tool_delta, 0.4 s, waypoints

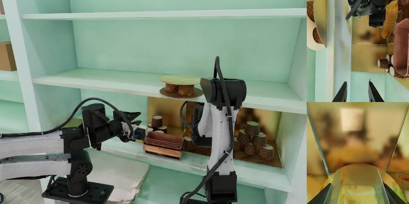R 246 418 915, 36 12 92, 93 -1 -37, 74. L -58 334 749, 71 -2 70, 2 100 1, 30. Camera 553, 0 34 94, 100 0 0

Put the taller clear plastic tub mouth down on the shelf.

R488596422455495506499 L500500500500500500501
